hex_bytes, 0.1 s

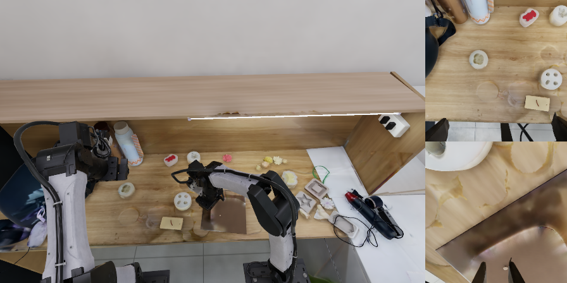R -19 806 395, -4 100 4, 61 0 79, 18. L -325 537 378, -5 86 50, 100 1 8, 92. Camera 864, 0 72 69, 100 0 0

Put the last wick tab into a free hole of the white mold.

7B48178228047BB7FDCCE800800800800800800000
